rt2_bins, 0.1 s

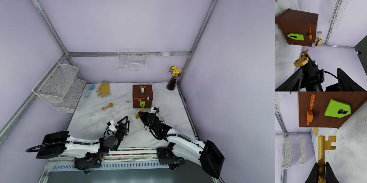R 252 -81 176, 75 52 -41, -24 -35 -90, 11. L 179 15 227, 90 -43 0, 6 12 99, 64. Camera -109 -49 904, 63 -2 -78, -3 -100 0

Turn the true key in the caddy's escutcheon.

0 129 132 129 135 124 133 242 128 128 128 128 128 128 83
